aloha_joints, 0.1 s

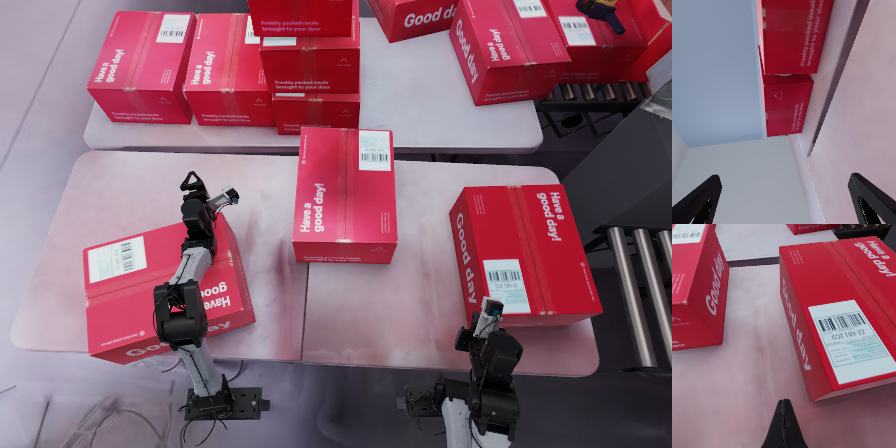R joints -11 29 55 -60 0 0, 182 -346 287, 82 -16 -55, -20 -98 -1, 0. L joints 7 121 79 31 -9 88, 607 409 196, 95 27 -19, -18 -5 -98, 94. Camera -17 0 1248, 42 -1 -91, -1 -100 1
[0.120, 2.104, 1.381, 0.533, -0.154, 1.536, 0.99, -0.198, 0.504, 0.956, -1.040, 0.002, 0.005, 0.00]

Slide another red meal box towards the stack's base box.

[0.113, 2.108, 1.385, 0.523, -0.174, 1.532, 1.00, -0.198, 0.504, 0.956, -1.040, 0.002, 0.005, 0.00]
